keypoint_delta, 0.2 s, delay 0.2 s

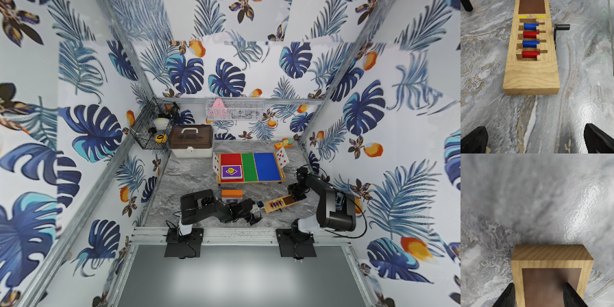R 412 864 338, 0 100 0, 29 0 -96, 44. L 174 869 252, 78 58 24, 29 -1 -96, 89. Camera 899, 1 78 63, 100 -1 0

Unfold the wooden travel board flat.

R502510498501500500502500500 L510377508527442491533454502
